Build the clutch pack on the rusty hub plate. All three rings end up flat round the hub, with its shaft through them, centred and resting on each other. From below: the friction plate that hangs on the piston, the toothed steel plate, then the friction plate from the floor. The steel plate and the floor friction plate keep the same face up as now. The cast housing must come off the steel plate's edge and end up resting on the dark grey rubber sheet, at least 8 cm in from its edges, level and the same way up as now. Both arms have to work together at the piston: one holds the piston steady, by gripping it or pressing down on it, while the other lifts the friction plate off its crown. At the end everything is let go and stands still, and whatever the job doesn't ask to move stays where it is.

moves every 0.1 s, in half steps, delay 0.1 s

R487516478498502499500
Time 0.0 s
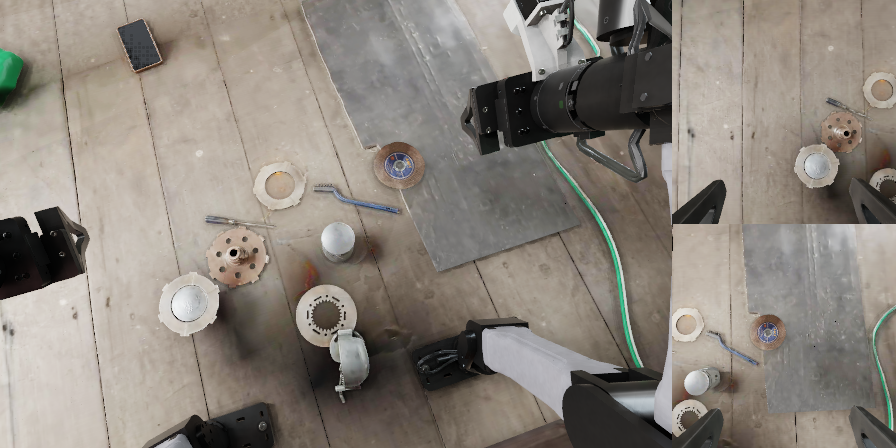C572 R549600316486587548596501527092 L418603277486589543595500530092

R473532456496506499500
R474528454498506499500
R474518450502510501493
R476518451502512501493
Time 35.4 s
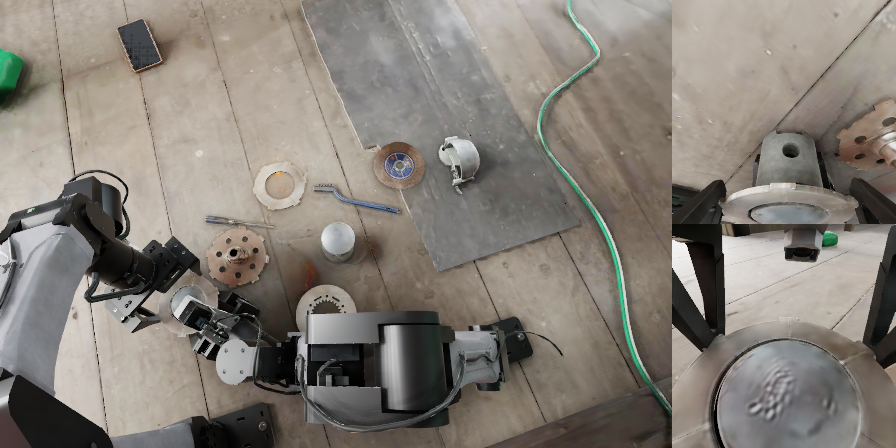C572 R438670266419532549551498586059 L434662270519597484562500578092

L501500498500500500494
L501500498500500500504
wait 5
L498482499497498501500
L498466499
L489466502494500498500
L480468508491502497500
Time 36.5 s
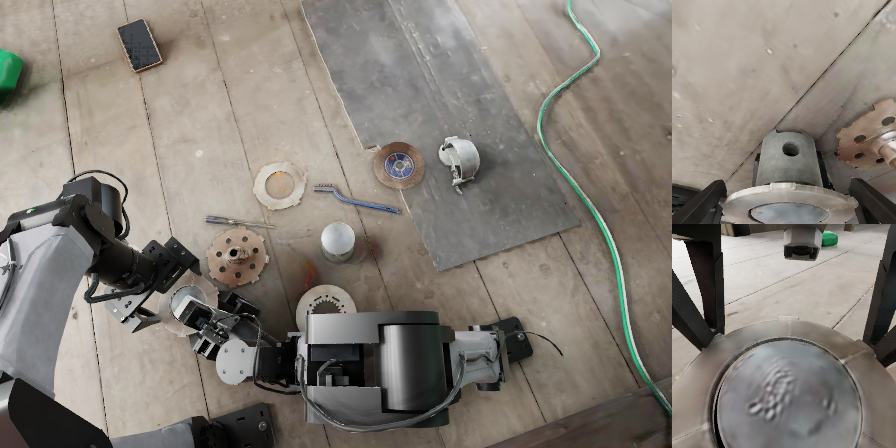C572 R438670266419532549551498586059 L434660270519597485562500579091

L466472517489504500500
L454482520484506503500
L464488529482504502500
L477488539482502504500
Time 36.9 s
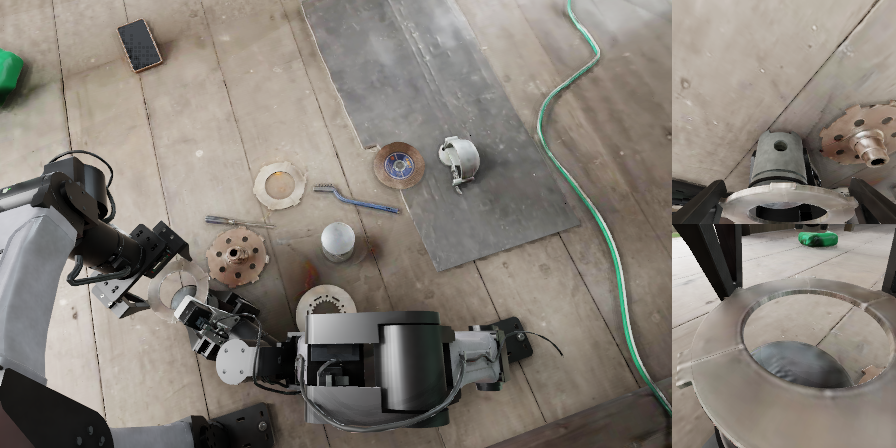C572 R438670266419532549551498586059 L430656278519597485561500579091

L497486548485502499500
L510488553487500495500
L517490553487500495500
L515492552485498494500
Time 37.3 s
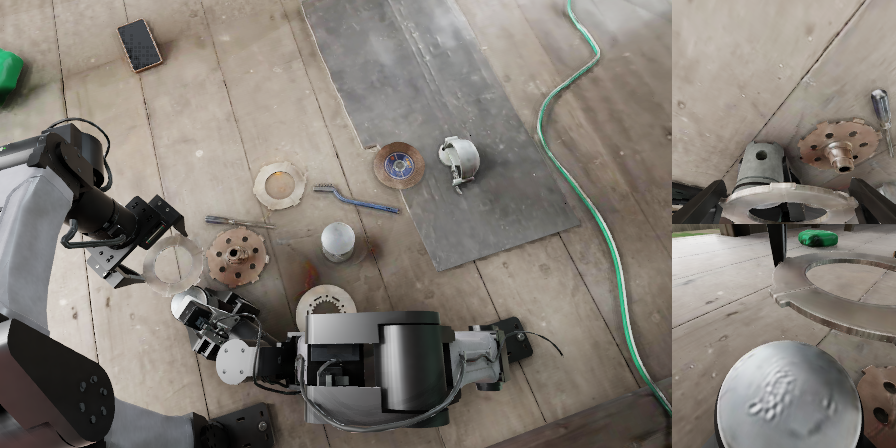C572 R438670266419532549551498586059 L430653288518597485562500578091

L511498529485498494500
L506502507485498494500
R499500502500500500533 L505504487485498494500
R500500500500500500533 L502504488487498495500
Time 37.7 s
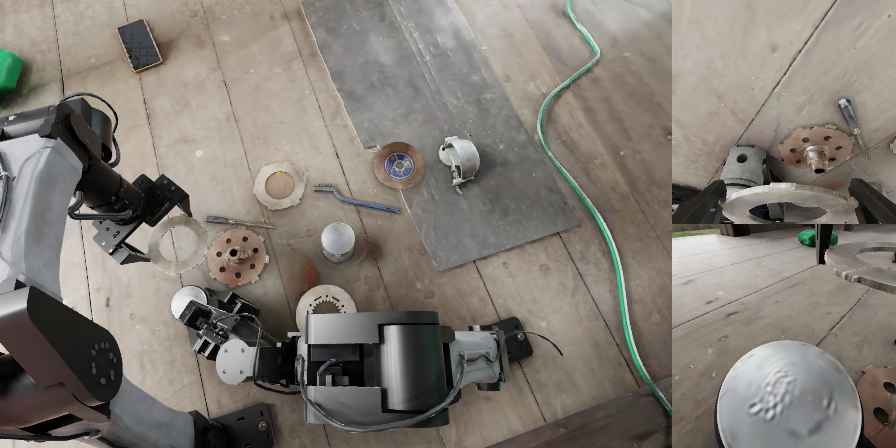C572 R438670266419532549551498586071 L431653293519597484562501578091

R500500500500500500521 L501506492489498496500
L500506494489498496500
L500506494488498498500
L500506494488498498500
L500506494491500497500
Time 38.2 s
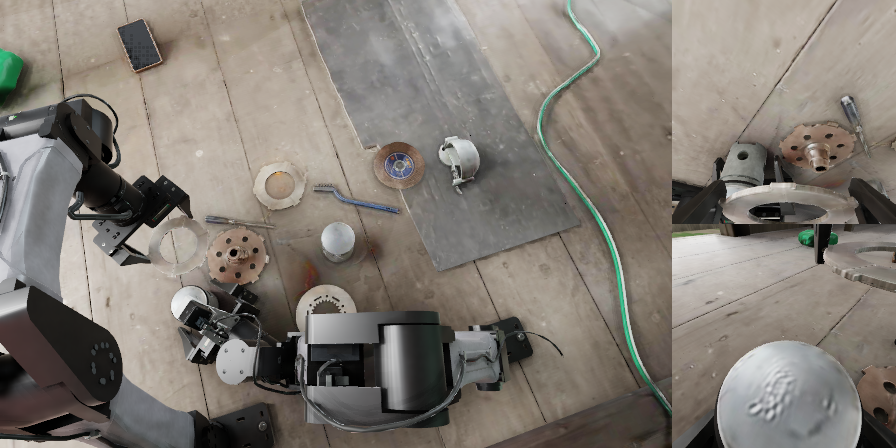C572 R438670266419532549551498586090 L431652292519597484562501579091

L500506494491500497500
R517480487494500493500 L500506494491500497500
R535460474487500489500 L500506494491500497500
R542452473486500486500 L500506494491500497500
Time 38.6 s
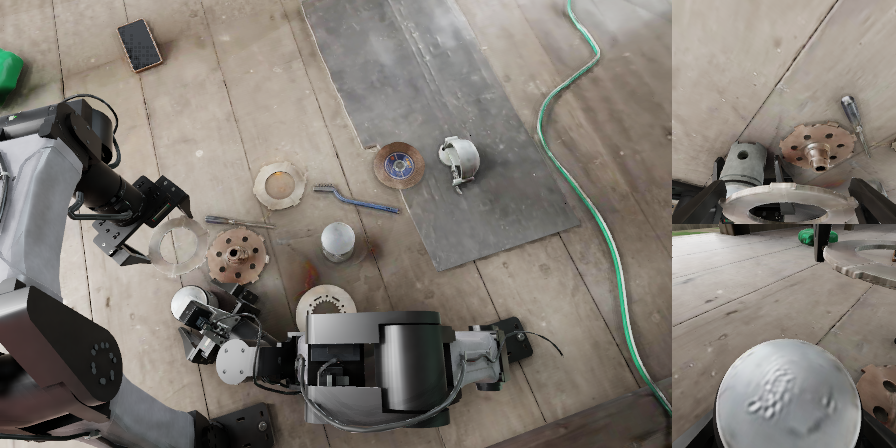C572 R440670266420535549551497586090 L431652292519597484562501579091

R535428468485500488500 L500506494491500497500
R531430469485500484500 L499506496491500497500
R532458476486502480500 L499504497492500497500
R539466476484500475500 L499500497
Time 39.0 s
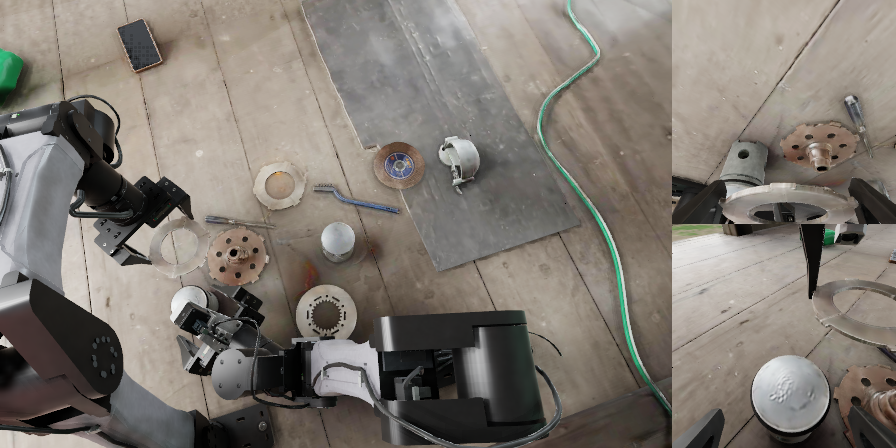C572 R444657261420539546551502586090 L431653292520596481562503579091

R543466471481500470500 L499498497
R553456494481502470500 L499498497
R558448517482502474500
R549466522484502479500
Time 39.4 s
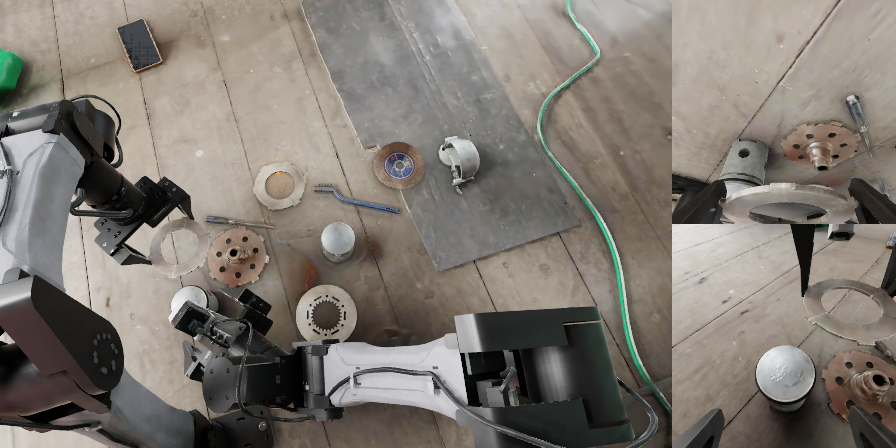C572 R450649261426551544552502585091 L431653292520596480562503579091

R555488537482502472500 L504488501509504503500
R560500545481500465500 L509476505519510505500
R558496545480498467500 L511470506526512505500
R561486548479498471500 L511464506524522509500
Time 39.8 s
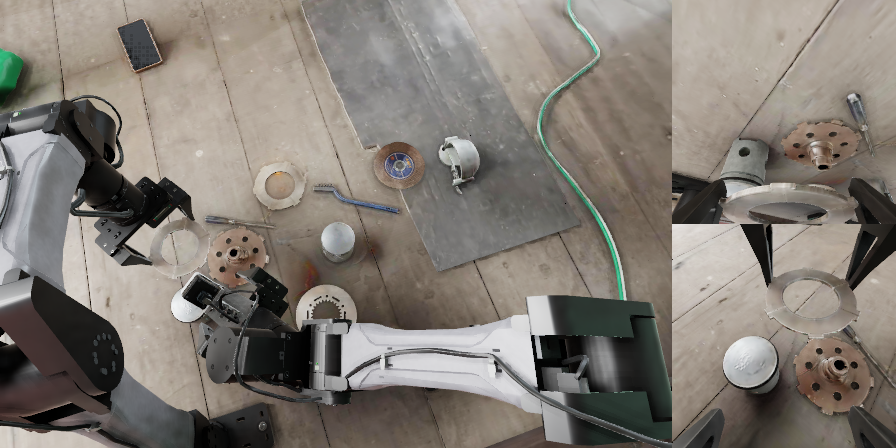C572 R457650269435562544556500583091 L432652291520596480562503578091

R563486544479496471500 L505462508524532511500
R566488546479494471500 L504468508519538513500
R570490547478494468500 L505476508515540512500
R571492545476494468500 L506478507514540514500
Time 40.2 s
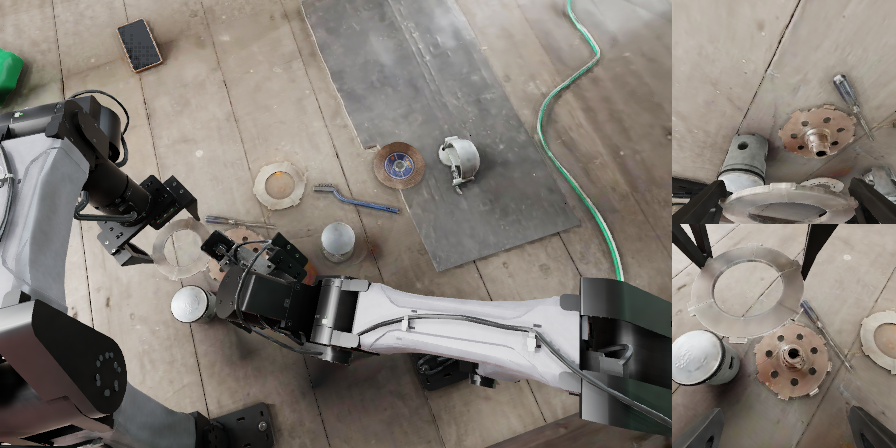C572 R466649281446574540560500580091 L435650291517597483572499569091

R568494542476494468500 L507478509515540512500
R571498539474492467500 L508476507515540512500
R571506539470492466500 L510476508515540512500
R572514537469492463500 L509476510515540512500
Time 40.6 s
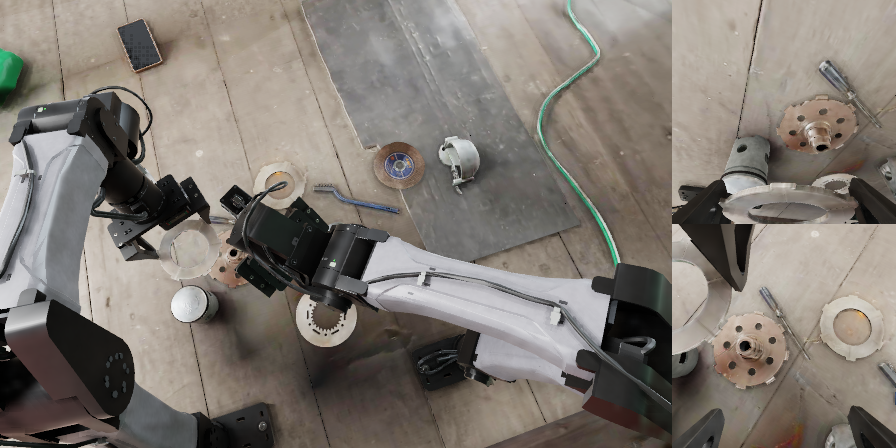C572 R476647294459584535563499577091 L439650292513597481584499554091

R572516535466492464500 L509476510515540512500
R574512531466492466500 L509476510515540512500
R572504531467492469500 L509476510515538512500
R572498531466494471500 L509484510511540510500
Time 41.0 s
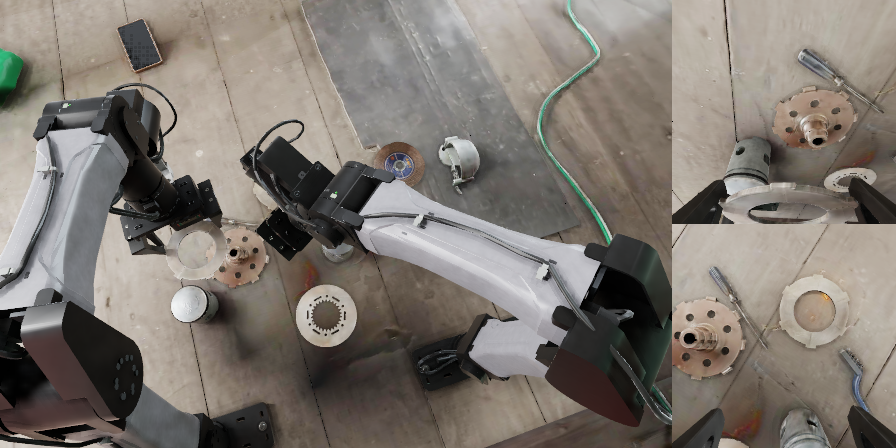C572 R484649304470592527565499576091 L443650292510598480591499541091

R573500529464494470500 L511494510507540509500
R574500525462494471500 L509502512504540508500
R576500524464494470500 L509502512504538508500
R577500522465496468500 L509502512504538508500
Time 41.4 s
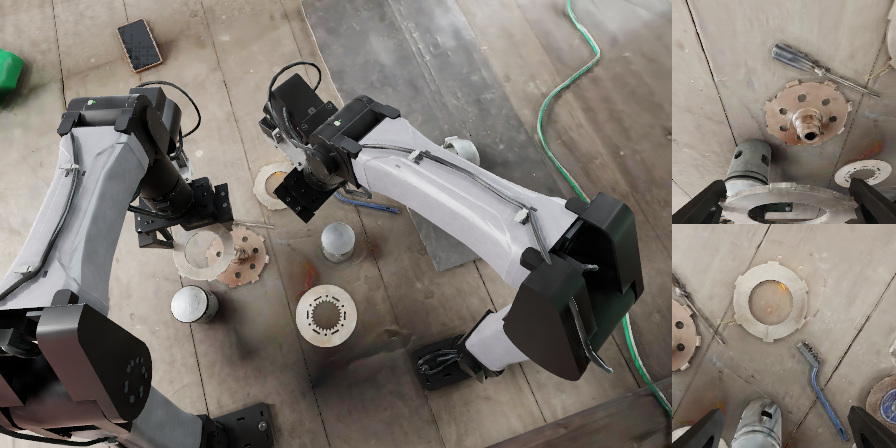C572 R494648317484597517567498574091 L447650293506598480597499524091

R579498523467496467500 L507504509501536509500
R566498507470496472500 L504502508501530509500
R564498513468496476500 L508506518506534507500
R563496521468496478500 L513508524511538506500
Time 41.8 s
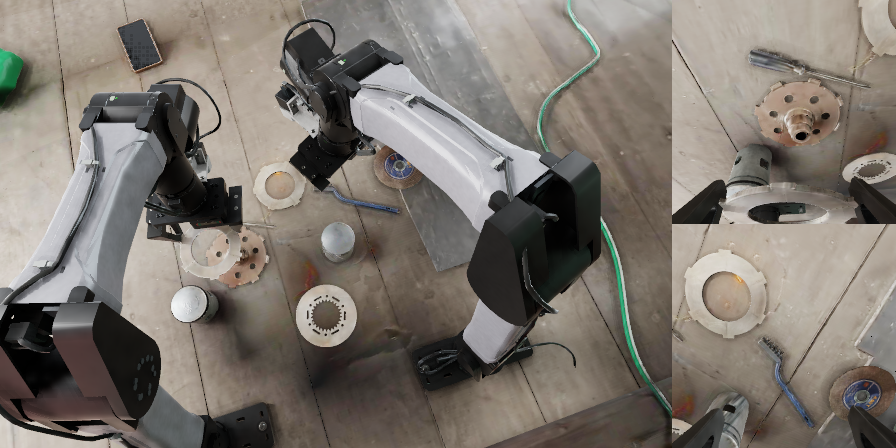C572 R500648327493599510568498573091 L450650293503598480599499510091

R554494520471498481500 L511510528511536504500
R546498496474498484500 L513528522505532504500
R535498468477496487500 L511542517501526504500
R526496458481494489500 L510550512498522506500
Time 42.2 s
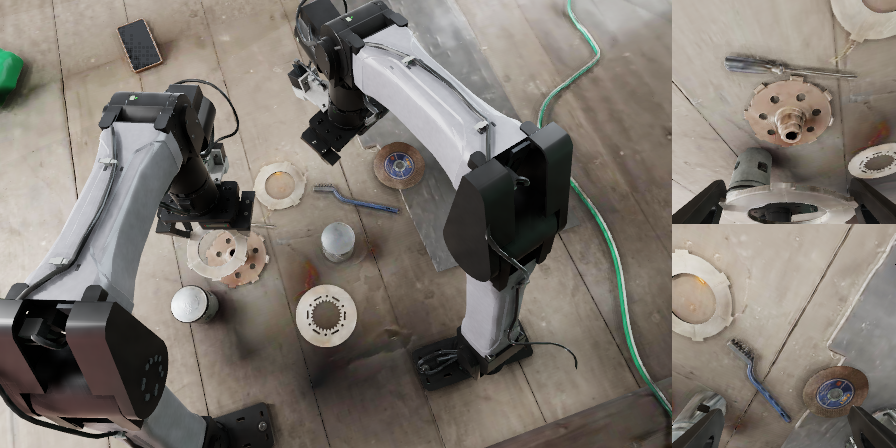C572 R504648332497600506569498573091 L453652294502598478600498499091

R519496465482494491500 L507542511500518506500
R517496466484496492500 L498542510500514506500
R516494468484496492500 L492540510502510507500
R515494469486496493500 L488542509502508507500
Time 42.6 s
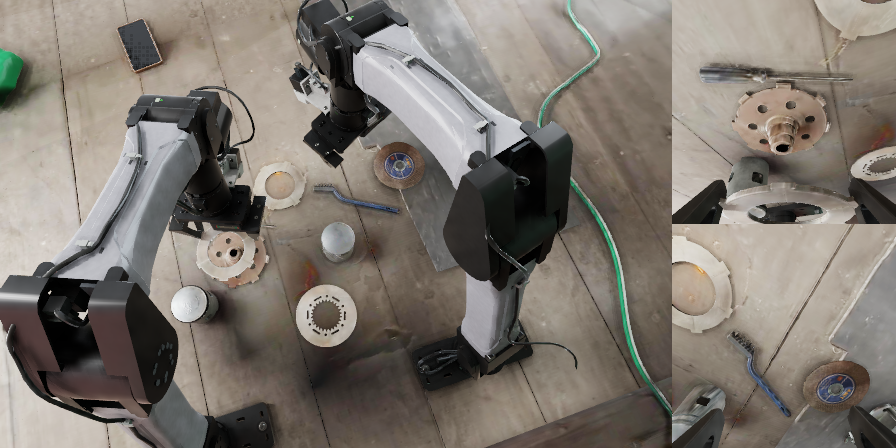C572 R505648332497600504568499573091 L456656294501597475600497494091

R515496469486498493500 L489540507502508507500
R515496469486498493500 L488538509502508507500
R515496469486498493500 L488536509502508507500
R515496469486498493500 L490534509502508507500
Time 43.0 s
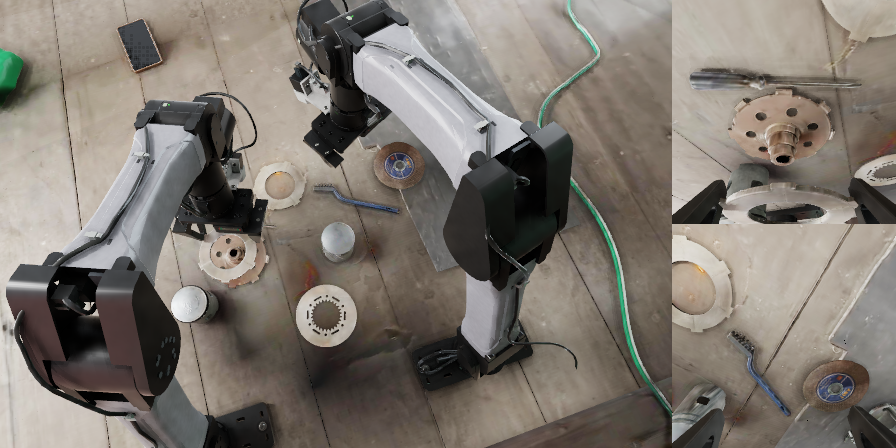C572 R505648332498600504568498573091 L455659294501596474600497494091

R515496469486498493500 L491528507502506505500
R515496469486498493500 L491520507504506506500
R514496473487498495500 L492518505504506506500
R513498477489498496500 L492516505504506506500
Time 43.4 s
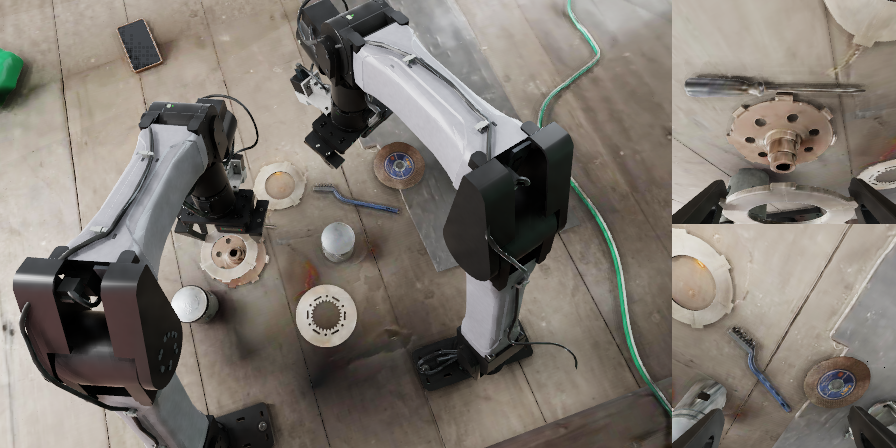C572 R506647330499600502568499573091 L455661294501596473600497494091

R509500482491498497500 L492516505504506506500
R506500483492498497500 L492516505504506506500
R506500485492498497500 L492516505504506506500
R505502487492500497500 L492516505504506506500
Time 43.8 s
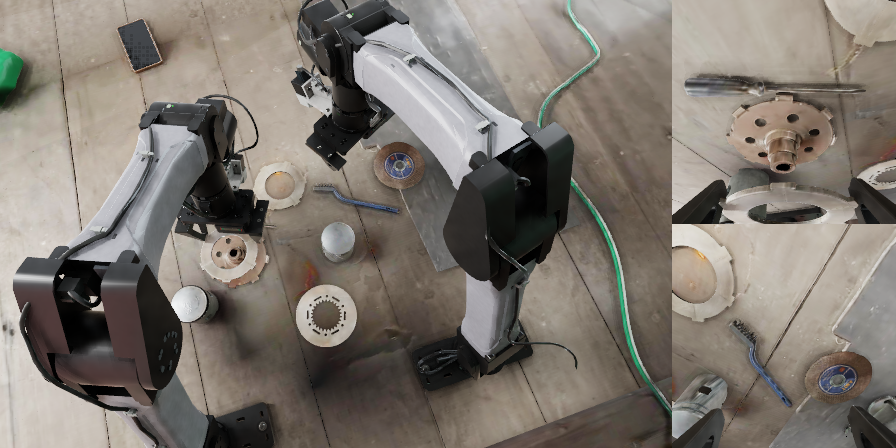C572 R506647330500600501568499574091 L455661294501596473600498494091

R505502487492500497500 L492512505505506504500
R505502487492500497500 L493508506503504503500
R505502487492500497500 L496502505
R505502487494500498500 L497500503
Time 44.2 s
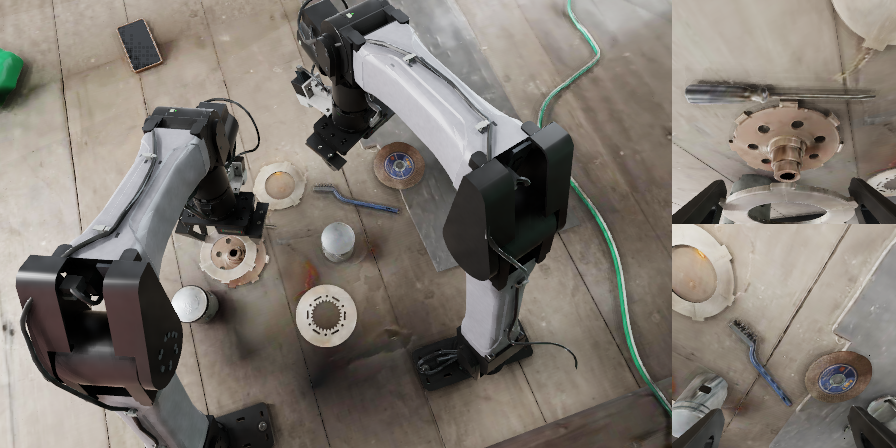C572 R506647329500600501568500574091 L455663294499597474600499492091

R504502489494500498500
R506502489494500498500
R506502489494500498500
R506502489494500498500
R504502489494500498500
R504502489494500498500 L499514508502502501500
R504502489494500500500 L501526515
R504502489494500500500 L502538513
R504502489 L502542507
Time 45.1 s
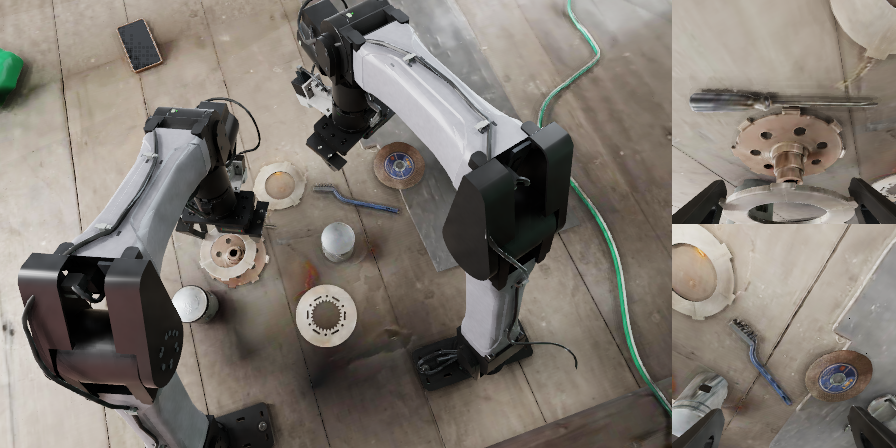C572 R506647329500600501568500574091 L454665296498597475600500491091

R502502488 L501536503
R502502488 L502528501
R504502489 L501524503
R504502489 L502524501
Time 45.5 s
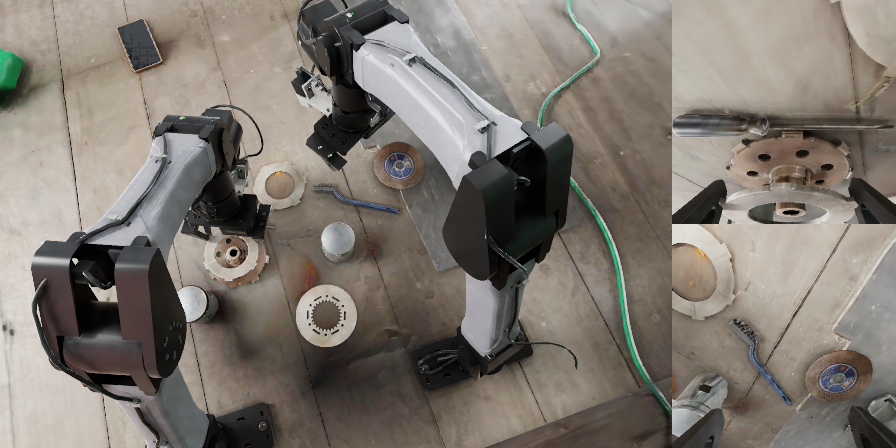C572 R506647329500600501568500574091 L454669296498597475600500491091

R504502489 L502524501
R504502489 L502524501
R504502489 L500522500
R503502491 L501516496
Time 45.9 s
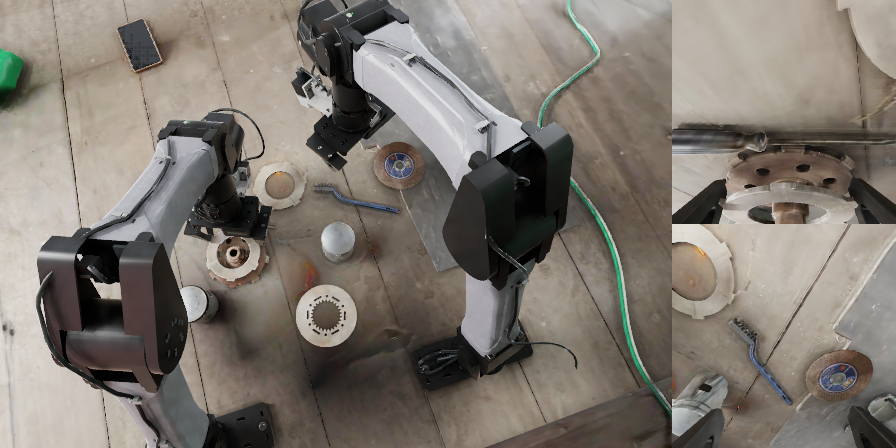C572 R507647329500600500567500574091 L454672296498597476600500491091

R501502492 L502510494
R500502494 L502506494
R499502496 L501504496
R499502497 L501504496
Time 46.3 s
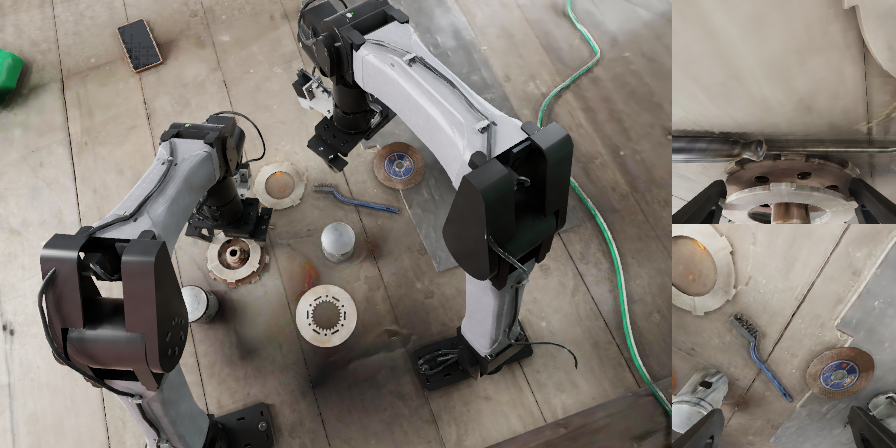C572 R507647328501600499567500574091 L454673296498597475600500491091

L501504496
R499502497 L501504496
L501504496
L501504496
L501504496
L501504496
L501504496
L501504496
L501504496
L501504496
L501504496
L501504496498500499514
L501504496
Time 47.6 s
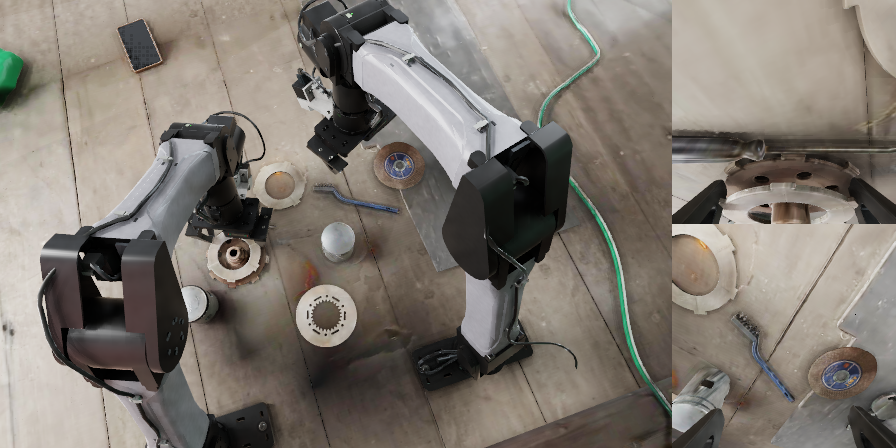C572 R507647328500600498567501574091 L454673296498597475600500491091

L501504496
L501504496
L501504496
L501504496
L501504496
L501504496
L501504496
L501504496
L501504496
L501504496
L501504496
L501504496
L501504496
L501504496
L501504496
L501504496
L506488500508498496500
L514474503516496491500
L512474502518498492500
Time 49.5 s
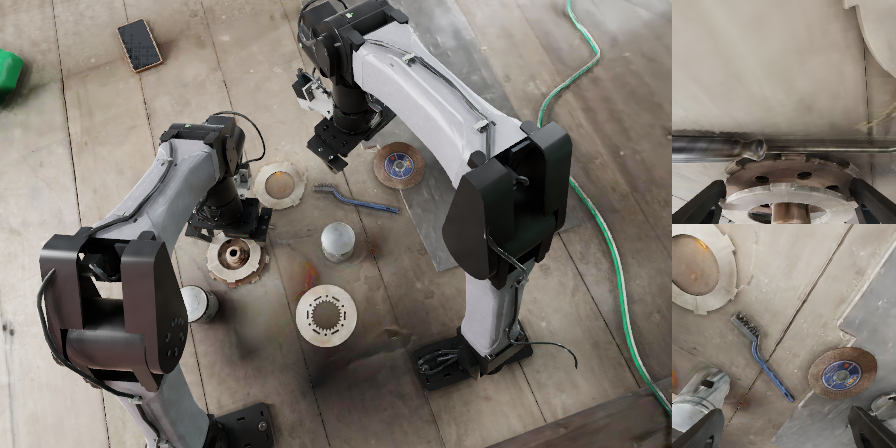C572 R507647328500600498567501574091 L454673296498597477600500491092

L513476505520498492500
L510476512522498493500
L509476516522498493500
L510476519522498493500
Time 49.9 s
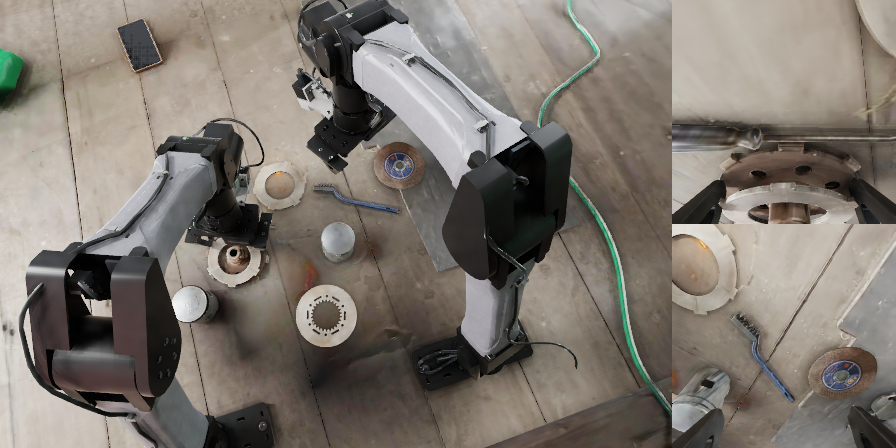C572 R507647328500600498567501574091 L455673294499598483600500491092

L510476519524498492500
L510476519524498492500
L510474521524498492500
L510474521524498492500
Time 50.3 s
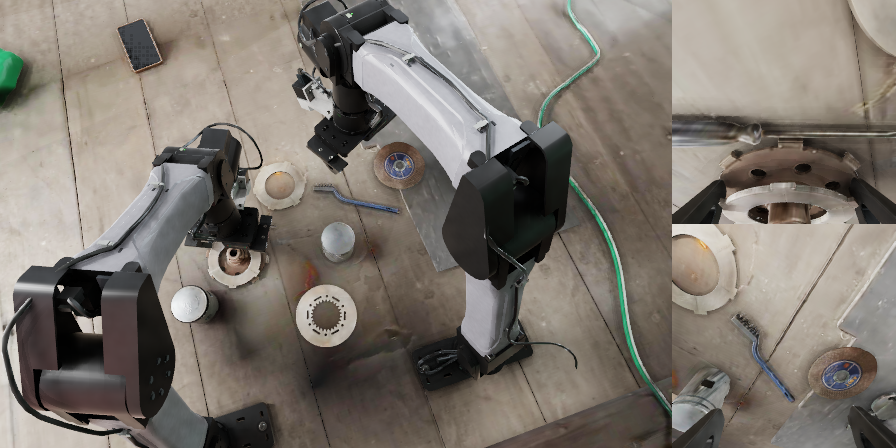C572 R507647328500600498567501574091 L455673294499599489600500490092

L509474522524498492500
L509474522526498493500
L511474523526498493500
L507480522521498495500
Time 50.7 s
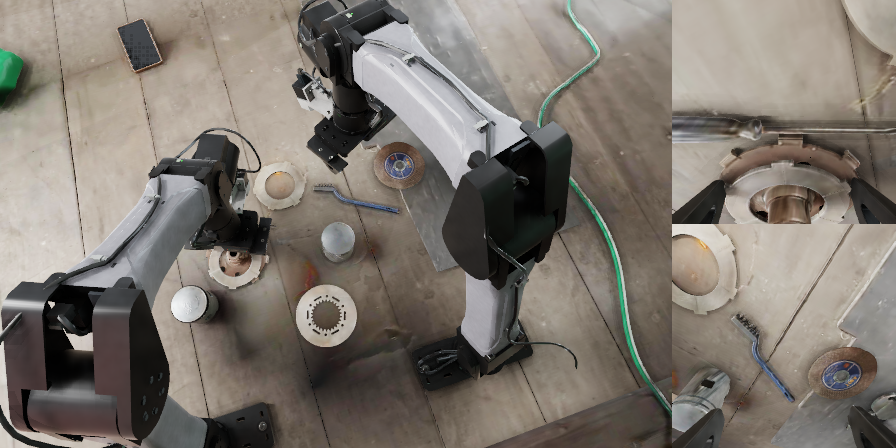C572 R507647328500600498567501574091 L455673294500600495600500490092

L504484523514498497500
L503490522510498497500
L501496520507498498500
L499498519506498500500
L499498519
L499498519
L499498519
L499498519
L500498517
L500498517
L500498517
L500498517
L500498517
L500498517
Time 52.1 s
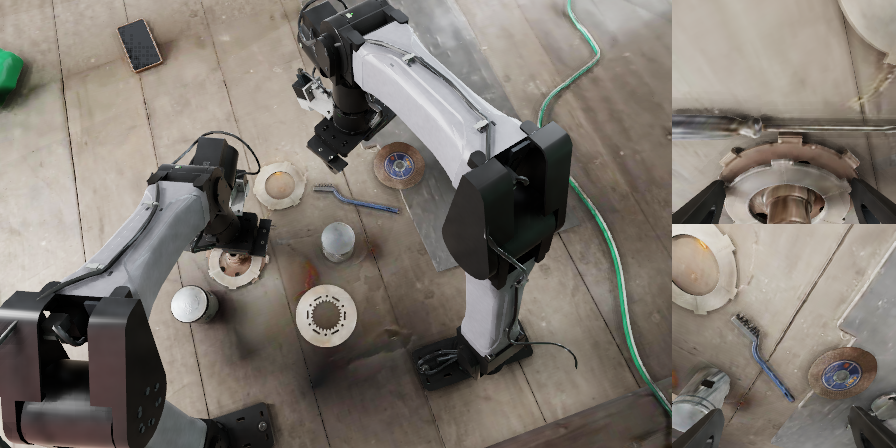C572 R507647328500600498567501574091 L455673294500600497600500490092

L502498513
L499498508
L501498504
hold
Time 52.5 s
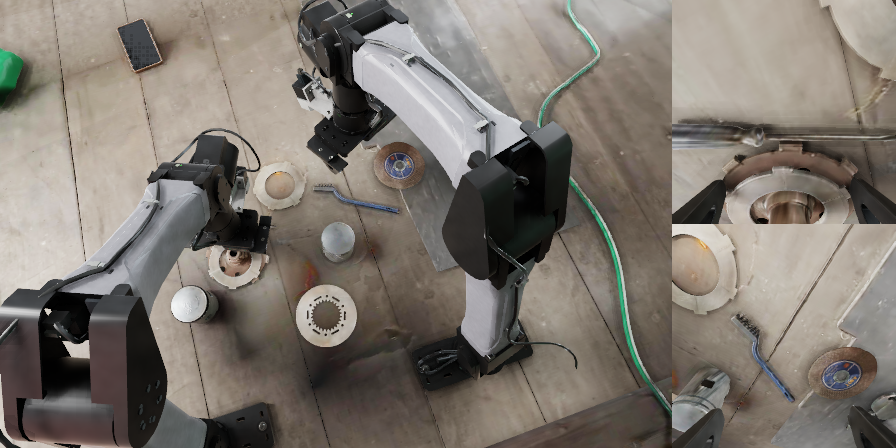C572 R507647328500600498567501574091 L455673295500600498600500491092

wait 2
L499502496498498499500
L499504491
L498506487496498499500
L498508482494498498500
L497510478494498500500
L498508482
L499508485496498501500
L499506485
L499506485
L499506485
L499506485
L499508485
L499506485
L499506485
L499506485
L499506485
L499506485
L498506487
L498506487
L498506487
L498506487
L498506487
L498506487
L498506487
L499506485
L498506487
L498506487
L498506487
L498506487
L498506487
L498506487
L498506487
L498506487
L498506487
L498506487
L499510480
L498512476492500499500
L497514473492500499500
L499512474492500499500
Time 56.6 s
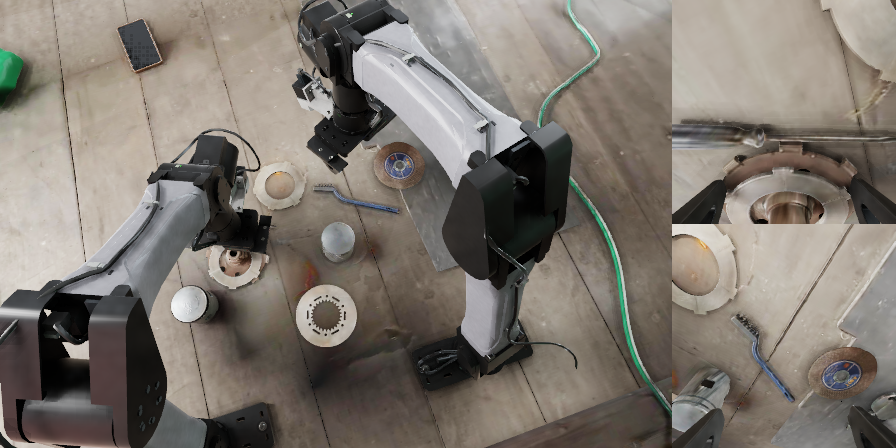C572 R507647328500600498567501574091 L455673296500600499600500491092

L499512474492500499500
L499510480494500500500
L499506485
L499506485
L499506485
L499508485
L497508484
L499506485
L499506485
L499508485
L499508485
L499506485
L499508485
L499508485
L497506484
L499506485
L500480506500500500500
L501452526505500498500
L500418528507510498500
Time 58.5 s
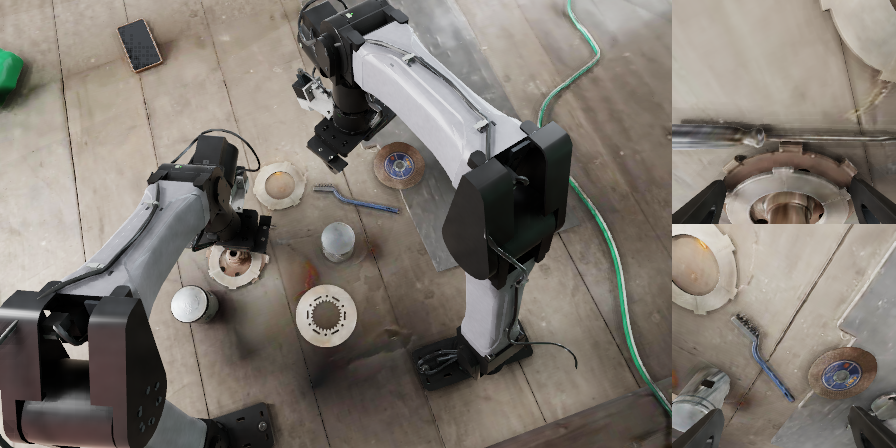C572 R507647328500600498567501574091 L455671298500600502600500491092

L501390520509522499500
L500396483502532501500
L499406455496540501500
L502428449497548501494
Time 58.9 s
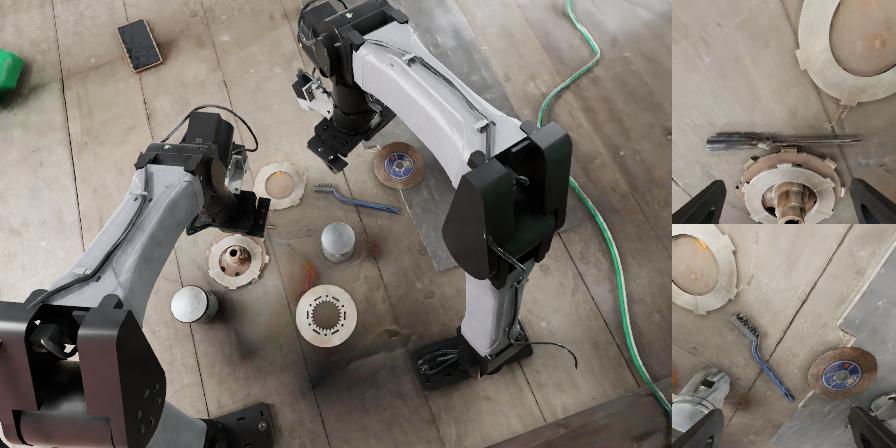C572 R507647328500600498567501574091 L455663301500600505599500483092

L506450455501556503494
L508466454501562503488
L509476446499564502488
L505474451499564502488
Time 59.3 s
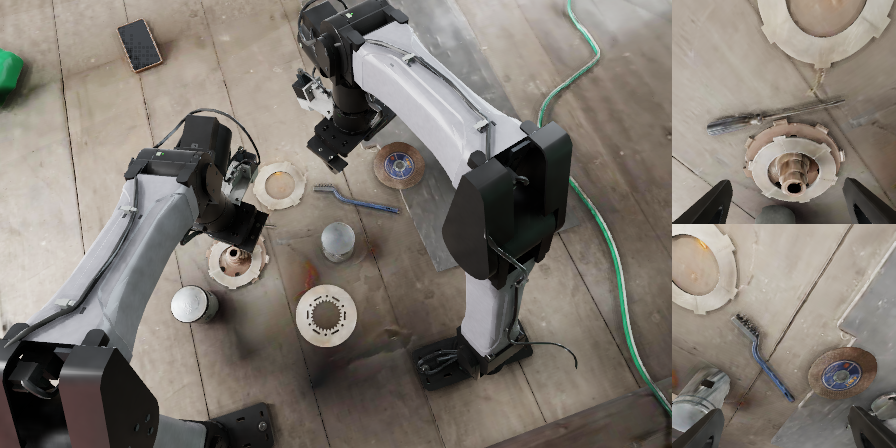C572 R507647328500600498567501574091 L456661295500600503591501460077

L504470455504564501488
L507468458504564501488
L507470458504564501488
L507472462506564500488
